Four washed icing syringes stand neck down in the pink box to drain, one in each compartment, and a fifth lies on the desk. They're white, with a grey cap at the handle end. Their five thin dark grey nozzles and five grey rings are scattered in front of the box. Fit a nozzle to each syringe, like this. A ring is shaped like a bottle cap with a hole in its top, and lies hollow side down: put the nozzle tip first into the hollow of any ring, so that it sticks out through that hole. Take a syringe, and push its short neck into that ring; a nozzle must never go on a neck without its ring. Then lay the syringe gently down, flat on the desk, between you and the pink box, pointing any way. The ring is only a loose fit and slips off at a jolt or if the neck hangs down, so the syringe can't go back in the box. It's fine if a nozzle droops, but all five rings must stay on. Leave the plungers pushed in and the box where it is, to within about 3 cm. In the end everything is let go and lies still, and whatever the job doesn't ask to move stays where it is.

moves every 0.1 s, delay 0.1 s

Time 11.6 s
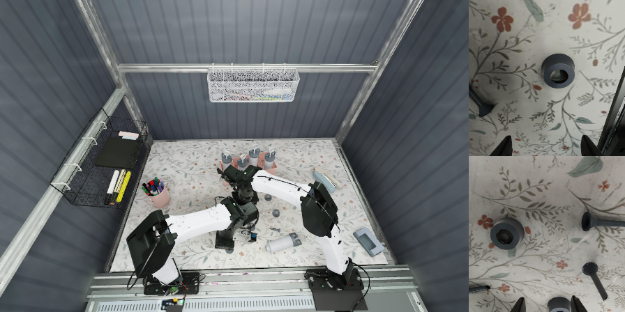C550 R508710352497600509597501525038 L487712313482598500493499400055

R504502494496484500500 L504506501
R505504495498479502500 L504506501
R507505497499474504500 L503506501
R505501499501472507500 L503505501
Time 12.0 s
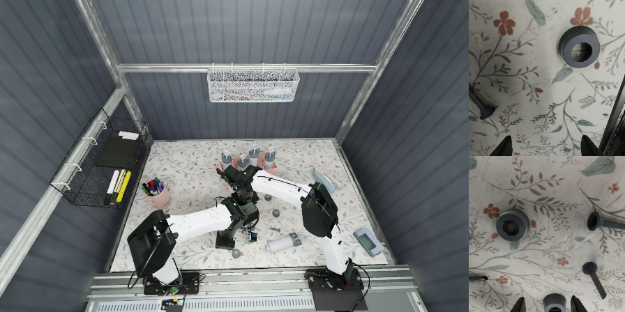C550 R509711350497600507592500538038 L487712313482598501493499400055

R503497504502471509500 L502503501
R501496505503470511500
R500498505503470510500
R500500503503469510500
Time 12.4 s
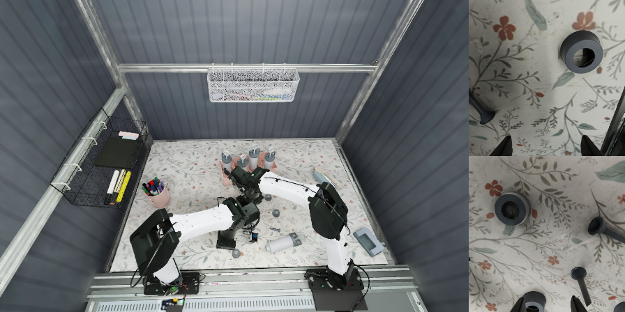C550 R513712350491599508579502561038 L488713314482598501493499400055

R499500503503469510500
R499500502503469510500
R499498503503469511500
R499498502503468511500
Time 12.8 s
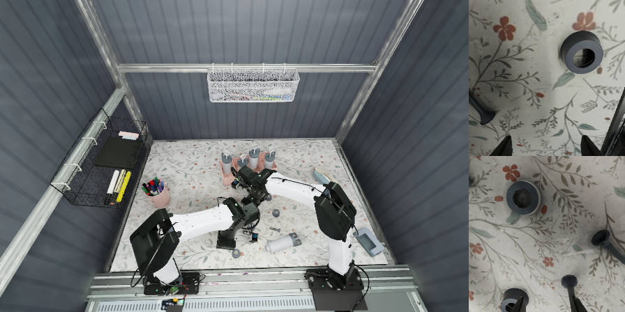C550 R515713350483598507560505580038 L488713314482598501493499400055

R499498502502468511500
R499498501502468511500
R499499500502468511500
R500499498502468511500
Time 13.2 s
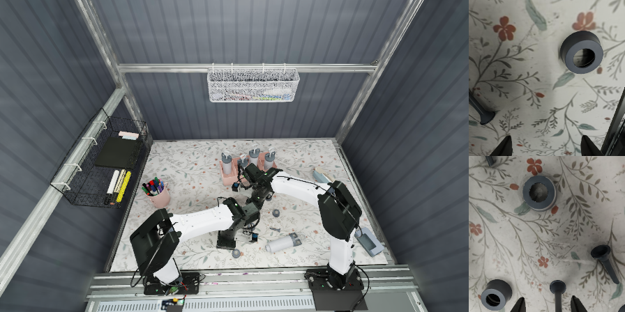C550 R517714352476597504539506592038 L488713314482598501493499400055

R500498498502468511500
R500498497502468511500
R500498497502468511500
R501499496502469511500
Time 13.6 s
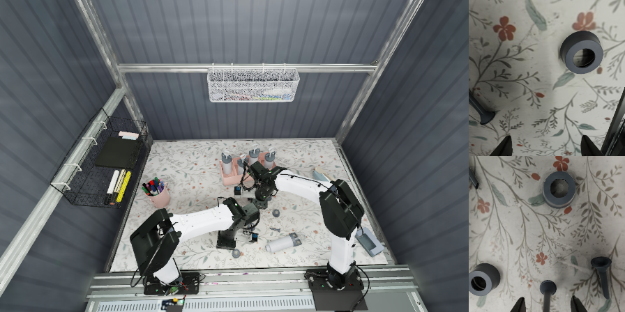C550 R519715353469595498508504600038 L488713314482598501493499400055

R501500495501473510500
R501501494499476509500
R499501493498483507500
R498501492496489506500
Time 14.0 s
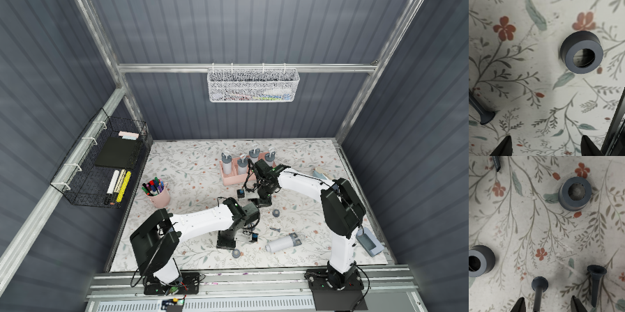C550 R520714354464593495486500599038 L488713314482598501493499400055

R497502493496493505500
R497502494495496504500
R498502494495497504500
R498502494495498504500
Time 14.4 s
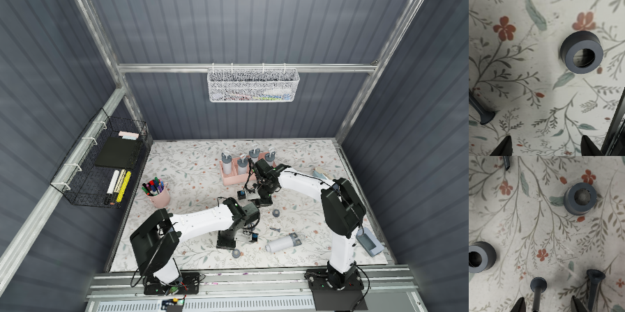C550 R520714354462592494478498598038 L488713314482598501493499400055

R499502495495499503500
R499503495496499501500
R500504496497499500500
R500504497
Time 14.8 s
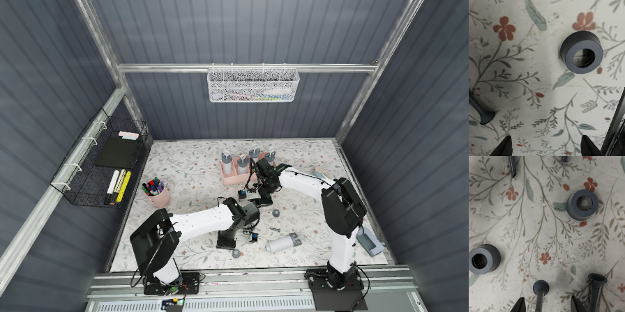C550 R519713353459591491477499597038 L488713314482598501493499400055

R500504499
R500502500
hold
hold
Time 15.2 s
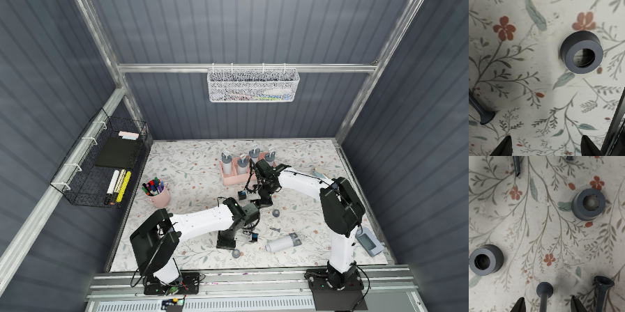C550 R519714352460591489476502597038 L488713314482598501493499400055

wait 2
R502500501 L502500499500498500500
R504501502 L503500498500496500500
R509503502 L507500495500490500500
R514506502 L511499493500484499500
R519508501 L516498491500478498500
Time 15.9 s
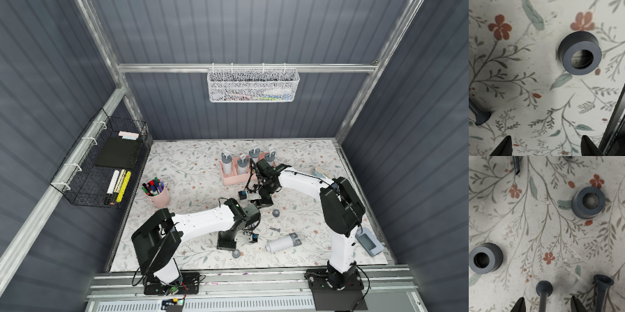C550 R520714352460591489476501597038 L488714313481598500494499400055

R521508501 L521497490501473497500
R517504502502500501469 L523497489501470497500
R513500503503499502469 L523498488500468497500
R506496502503499503486 L521498488500468498500
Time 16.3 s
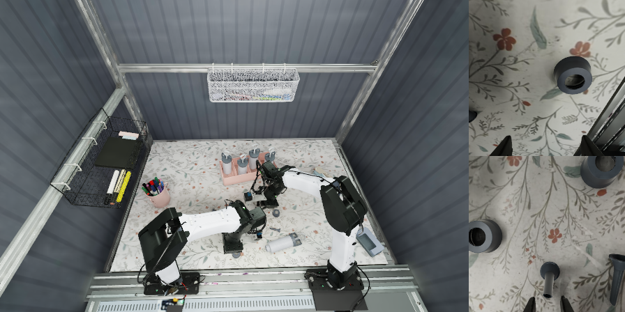C550 R527719353462592487478505597013 L493714310481598497517500402055

R502493502503499503500 L520498488500468498500
R499492501503499503500 L518497489500472498500
R498491500503499503500 L516497491499476498500
R494491500503500503500 L512497494499483498500
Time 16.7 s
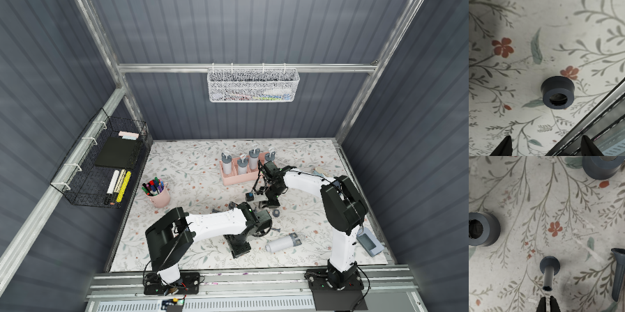C550 R528720353462592487477504597005 L497715306482598493542501409055

R490491499503500503500 L509497496499488498500
R486491498503500502500 L507497497500493498500
R481491496502500502500 L507497498500495498500
R478491496502500502500 L506497499500497498500
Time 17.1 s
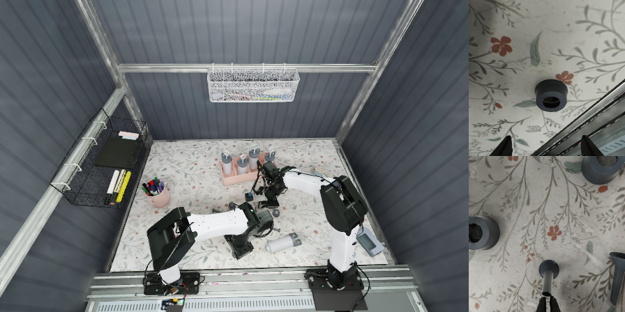C550 R527720353462591487477504597005 L499715305483598491551501414055

R477491499503501502500 L506497500500497498500
R478491501503502502500 L505497500
R481492502502502502500 L504498500
R486494503502502501500 L502499500
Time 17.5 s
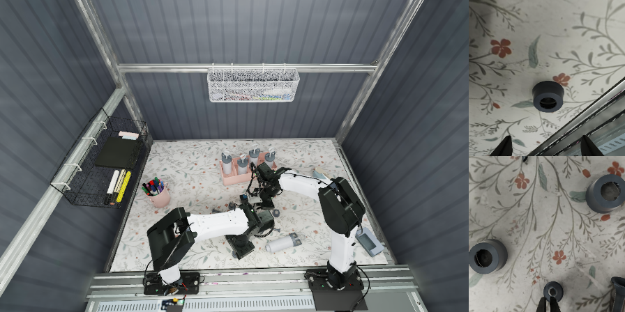C550 R521718350461591487475503597005 L500714305484598490554500416055

R491493504502502501534
R494491503501502500534
R495492503501502500517
R498492503
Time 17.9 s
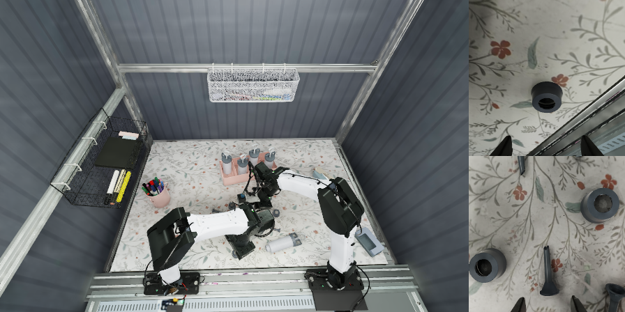C550 R519717350460591488476503597038 L500714305485598490554500416055

R502493502
R504493501
R504493502
R504493503
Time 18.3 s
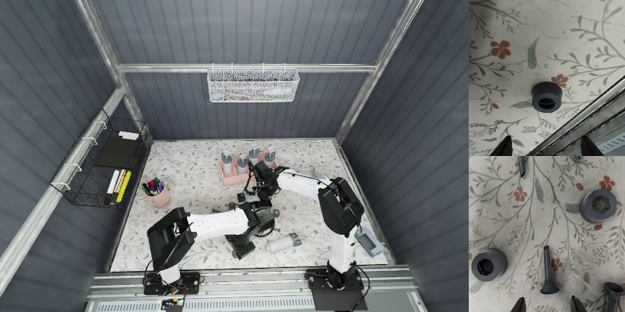C550 R519716350460591487476503597038 L500714305485598490554500416055

R503493504
R502493504
R501492503
R501492503
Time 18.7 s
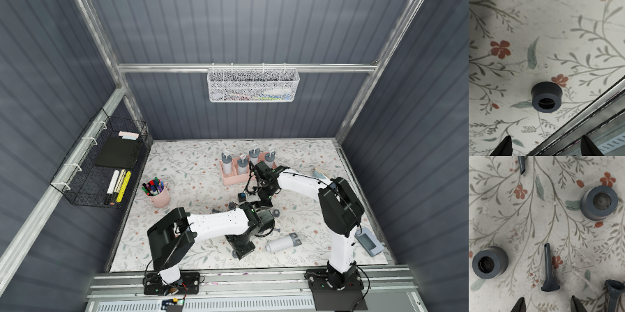C550 R519716350461591487477504597038 L500714305485598490554500416055

R501492503
R501492503
R500492503503500501500
R500493503
R500493503
R500495502
R500498502
hold
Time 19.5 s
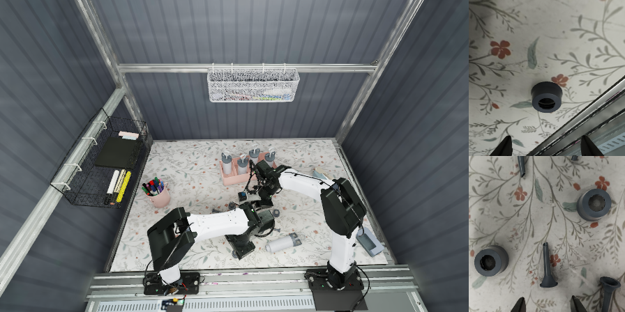C550 R519714351460591488477502597038 L500714305485598490554500416055

hold
hold
R500504501500499500500 L500503500
R500507500500498500500 L500506500
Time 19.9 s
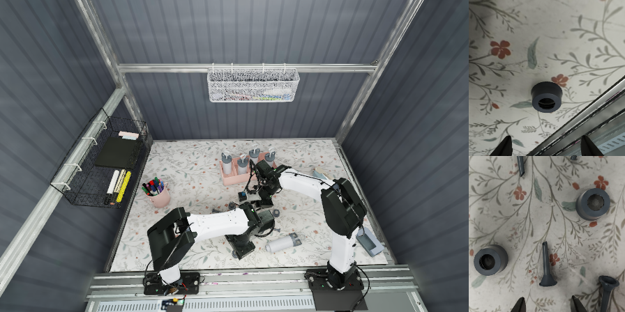C550 R520714351460591489477502597038 L500714305485598490554500416055

R500514500500496500500 L500514500
R500521499499494500500 L500522500
R501529498499494499500 L499529499
R502536496497494498500 L498532499
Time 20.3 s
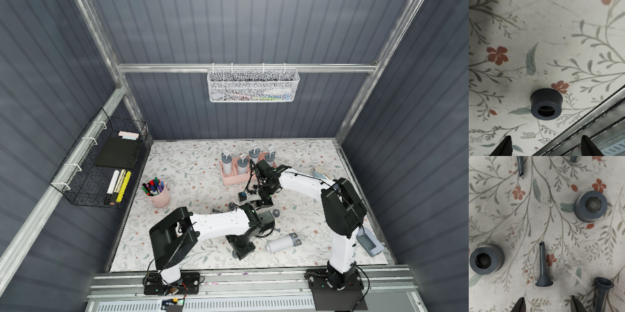C550 R519715352459591490473498596038 L501717305484598490554500416055

R503536494496496498500 L500526500
R502532494496497498500 L502520501
R502524495496498499500 L502513501
R501520495496499499500 L501510500
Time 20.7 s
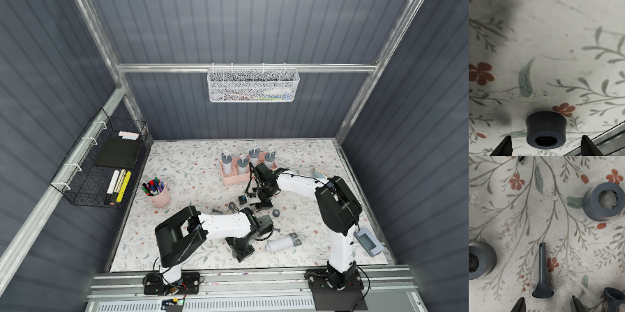C550 R519720352460591489470499595038 L500724305483598490554500416055

R502518494496500499500 L498508499
R503518493495500498500 L497507499
R503517492495500498500 L496506498
R503517492495500498500 L496506498
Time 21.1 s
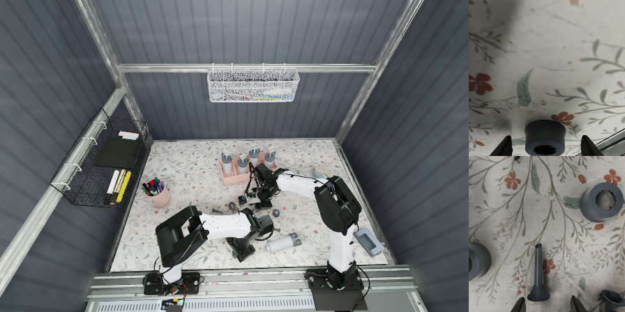C550 R519721353460591489469497595038 L501725305485598491554500416055

R503515493495500498471 L496505498499500500464
R501509495496500499471 L496504499499500500464
R500502497498500500486 L499502500500500500481
R499501498499500500491 L499502500500500500489
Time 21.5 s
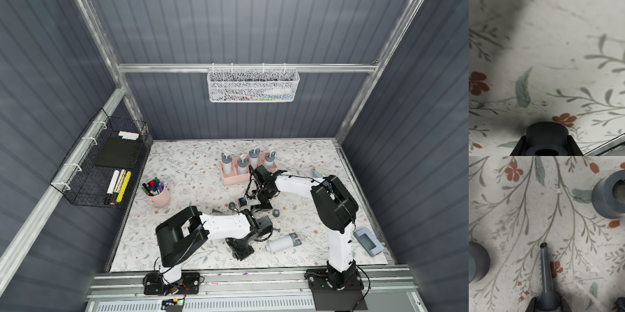C550 R520725352461591487469500595019 L500726305485598490554500416031

R499501498499500500491 L499502500500500500489
R500501498499500500491 L499502500500500500489
R500497498 L499497500
R500492498 L499492500
R502479498501499500490 L499481501500500498490
R505466499503499500490 L498470502501501495490
R509450499508497500490 L498459504503501489490
R512434502514496500490 L498452507505501484490
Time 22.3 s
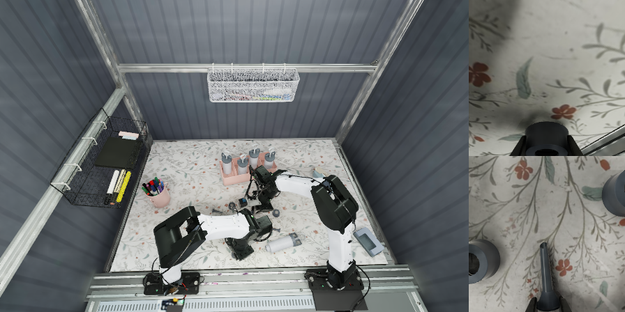C550 R521724349463591484469504595019 L500723305486599491553499415031

R515425504521494501490 L495454509506501479490
R519426504524494500490 L492460508506502478490
R522432501524493498490 L493465507507503477490
R523438498524493496490 L499465509508504474490
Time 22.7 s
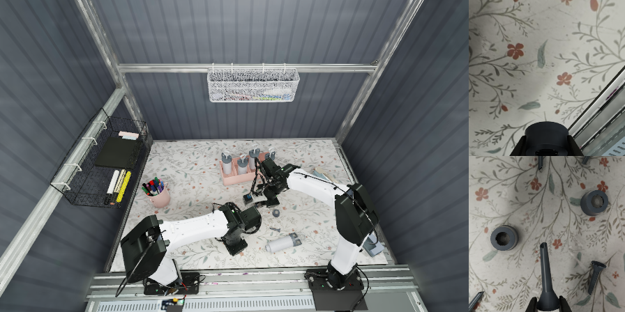C550 R524707349461592494465491593019 L498711307504600496553495415031

R523442496524493495490 L503464510509504472490
R521442495524493495490 L505463510509504471490
R518440493525493496490 L507462510509504471490
R517439493525493496490 L509461509510505471490
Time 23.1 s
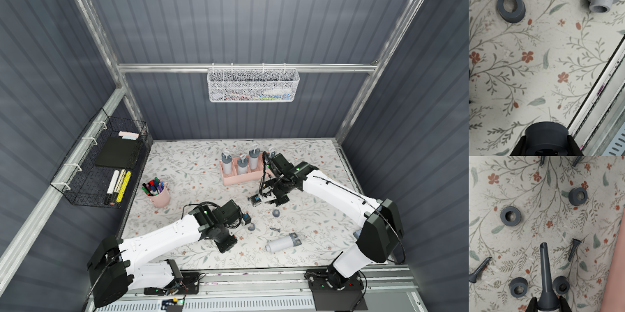C550 R530690347463592511457473586019 L495701309531595504550488414031

R514437494526493497490 L510460509510505471490
R513436494527494498490 L510459508510506470490
R512437492527494498490 L511457508511506469490
R511438491527495498490 L512456507511506469490
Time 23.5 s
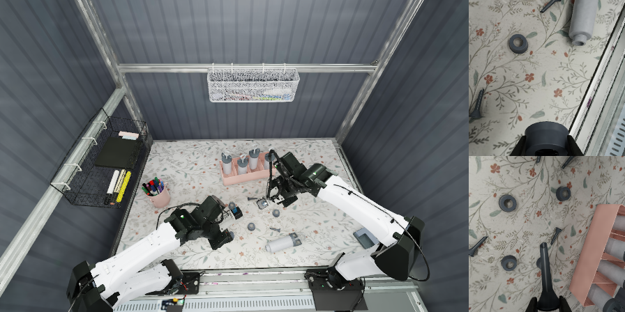C550 R533675343463589526449458575019 L494692312554584511545483413031

R509437490527495498490 L513453505512506468490
R509438490527496498490 L514452505512506468490
R508438489527496499490 L514450504513506468490
R508438489527497499490 L514449504514507468490
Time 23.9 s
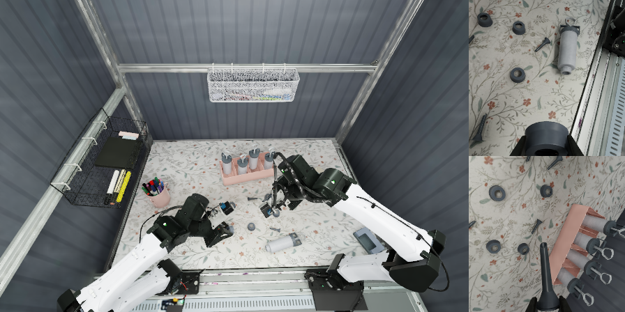C550 R533661338462583540442445560019 L495683314574566516540478411031

R507438488528497500490 L514447504514507467490
R507438487528498500490 L514445504514506467490
R506439486528499501490 L514443502514506467490
R505438486528499501490 L513441501515506467490
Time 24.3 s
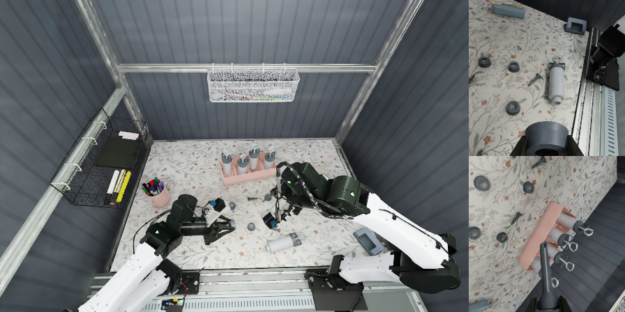C550 R530648331459574552435435541019 L497675315589542519531476408031

R504438486528500502490 L512439501515505466490
R505438487527501503490 L511438501516504466490
R503442488526502503490 L510435500517504466490
R501448490524503502490 L509433498517503466490
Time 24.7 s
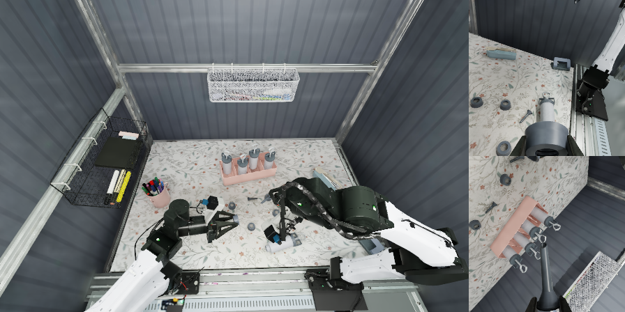C550 R527634323453562563432429519019 L501665316597515520523476406031

R500460495520504502490 L508431497518503466490
R501468500517505503490 L507431495518503466490
R506474505513506504490 L502440496515501472490
R505477506510506505490 L499443494515499474490
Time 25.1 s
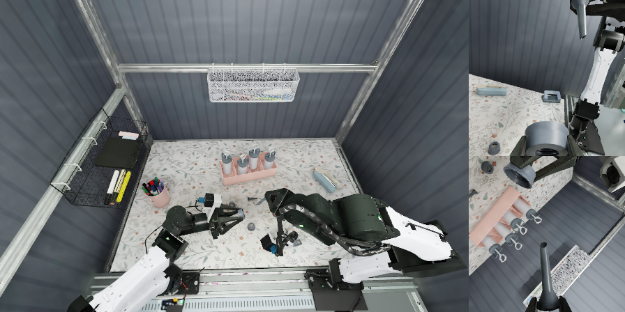C550 R523628318452553570429429506019 L505656317598490516514478403031

R503480506508506507490 L497446493514499475490
R501482505506505507490 L497449492514499476490
R502482504506504508490 L496456495512498479490
R502483504505504508490 L495461495510498482490
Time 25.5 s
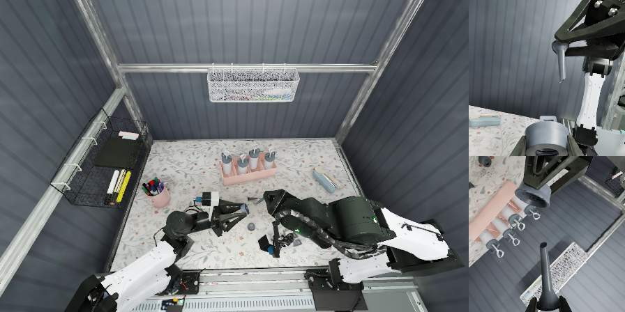C550 R522628318454552572428431504019 L508647317595472514510483402031

R501483504505504508490 L494465495509498484490
R501484504505504508490 L493464493509498484490
R500485504505504507490 L494467495508499485490
R500486503505504507490 L495469496507499485490
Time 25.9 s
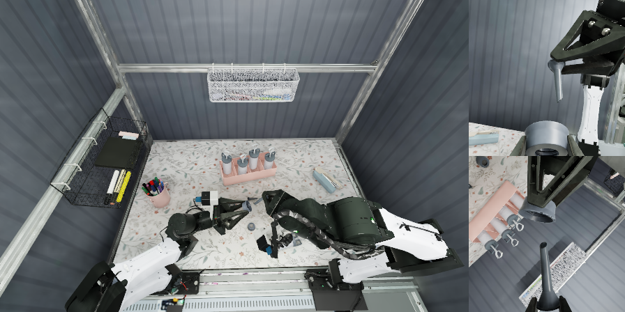C550 R521628318454551572429430504019 L509643317592463513508486401031

R501485504504504507490 L494471496507499487490
R503484504504505507490 L493473495507499489490
R504483505504505508490 L492473494507498490490
R505483505504505508490 L493476495506498492490
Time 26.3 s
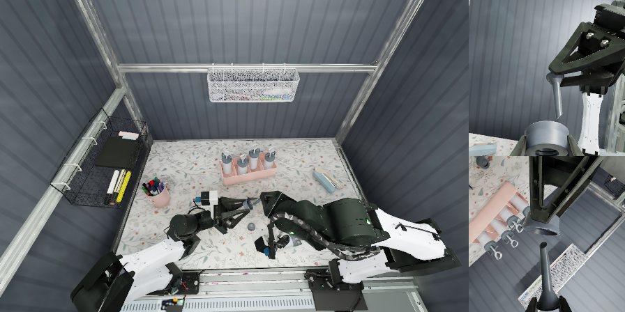C550 R519629318454552572428431504019 L509641317590458512508487401031

R507481504504504508490 L494479496504499493490
R507481504504504508490 L494480497504499493490
R506483504504504508490 L494481497504499494490
R506485503503503507490 L496484497504499495490
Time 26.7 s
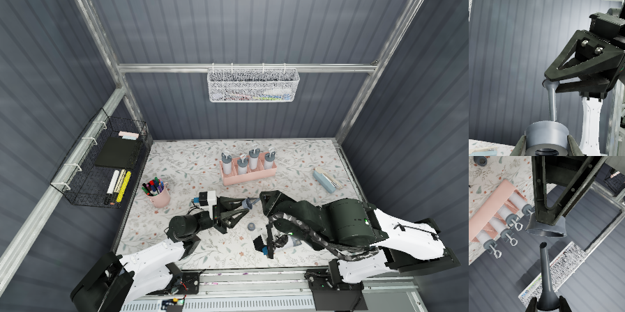C550 R519628318455550574429430504019 L508639317588454512508489401031

R505488502502502505490 L497490497502500497490
R503494501 L499496499
hold
L501502501
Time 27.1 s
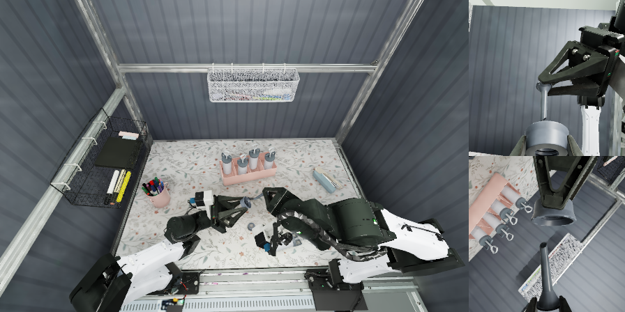C550 R521624319454545576433426504019 L507635316586450511508492401031

L501502501
L501502501
L501502501
L501502501
L501502501
L501502501
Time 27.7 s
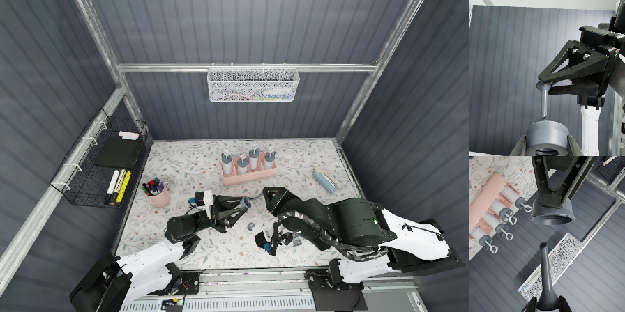C550 R521624319454545576433425504019 L507635316586450511508491401031

R499502499 L501502501
R499502499 L501502500
R499502499
hold
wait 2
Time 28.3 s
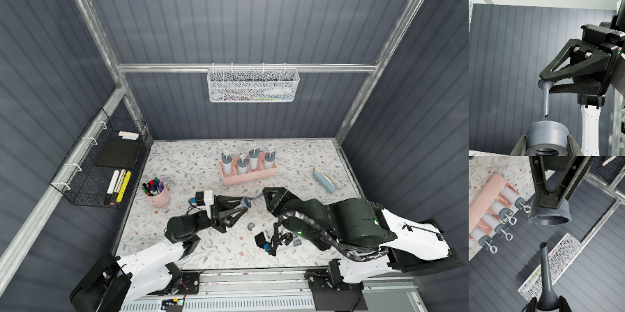C550 R521624319454545576433426504019 L507636316586451512508491401031

hold
R499501499
R497501499
R495501499
R493503498
R491504498
R491505498
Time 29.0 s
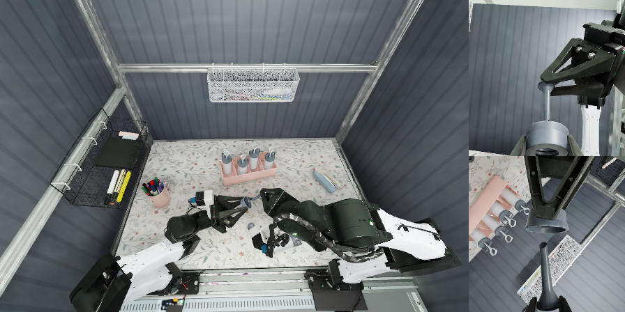C550 R519624318454546576433426504019 L507636316586451512508491401031

R490506499
R490506500
R490507500
R490509501
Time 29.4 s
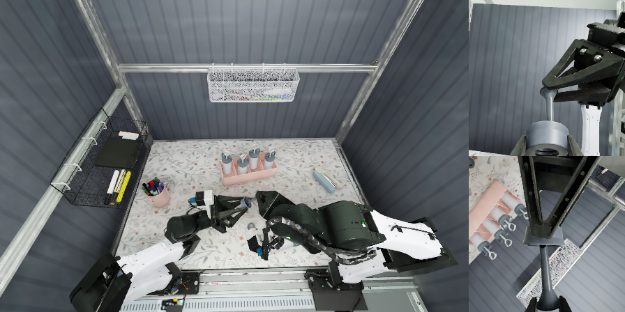C550 R516626317453546575433426504019 L507636316586451512508491401031

R490511500
R489512501
R489512501
R492509501
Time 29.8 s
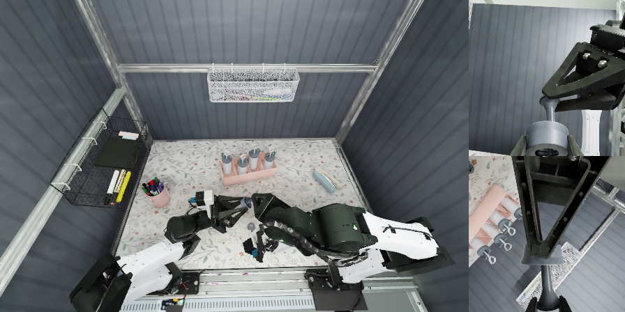C550 R513629317453546575433426504019 L507636316586451511508491401031

R493508501
R493507501
R493509502
R494509502
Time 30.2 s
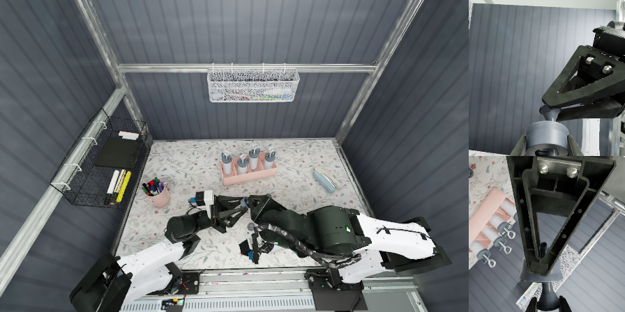C550 R511630316452546575433426504019 L507636316586451511508491401031

R494509502
R494508502
R496506502
R497506502
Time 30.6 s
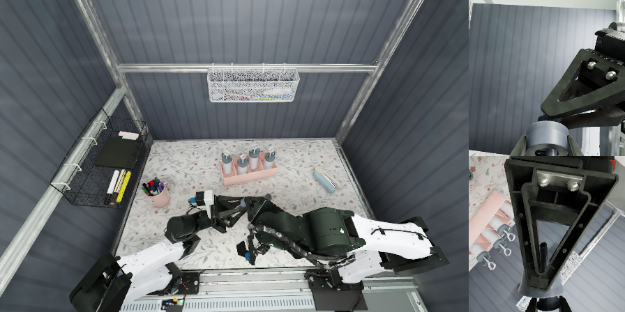C550 R509631316452546575433426504019 L507636316586451511508491401031

R499505502
R499504502
R499504502
R499504502
R499504502
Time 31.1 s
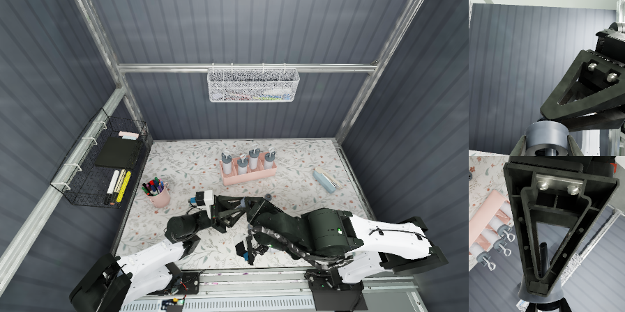C550 R509632316453546575433426504019 L507636316586451511508491401031

R500503502
R500503501
R500502500
R500502500
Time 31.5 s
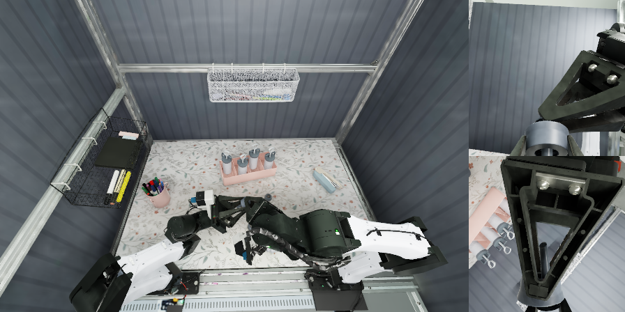C550 R509632317454545577433425504019 L508636316587451512508490401031

hold
hold
hold
hold
hold
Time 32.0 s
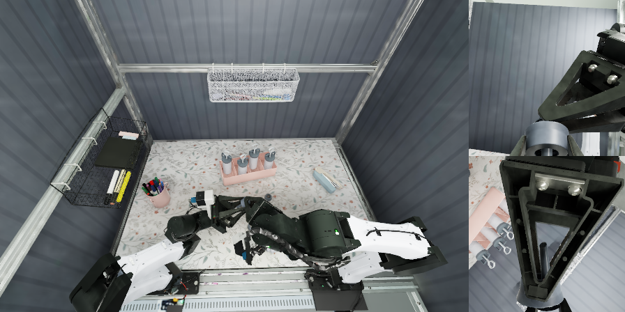C550 R509632317454545577434425504019 L508636316587451512508490401031

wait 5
R500501499500499500518
R500501499500499500518
R500500500500500500514
L499497501
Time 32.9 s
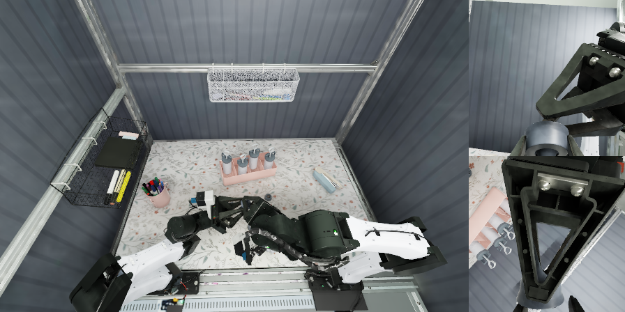C550 R509633317454545577433426503035 L508637316587452511508490401031

R501498500 L499497501
R500498499 L499497501
R501497500 L500497500
R502496500 L500497500
R507493501 L500497500
R512490501498500501500 L500497501
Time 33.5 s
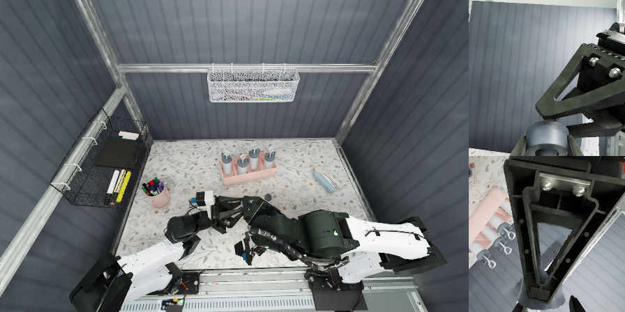C550 R509633317454545577432426503036 L508636316587452511508490401031

R520493502494502502500 L498498502501498500490
R527495503491504503500 L496499504500497501490
R534507505487508504500 L490502507498493503490
R540520505483510503500 L483502509498489504490
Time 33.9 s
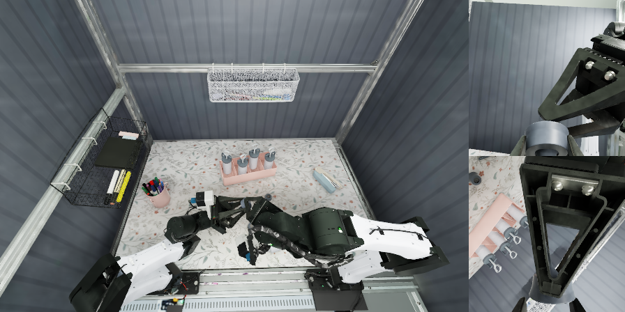C550 R512635316454551573432427508036 L507636316586451511508491401031

R531520504486509503500 L486506510497489505490
R526528502484508503524 L486518517493487509490
R523532501483509503524 L485528523489484512490
R521529501484508504512 L486531525488484512490
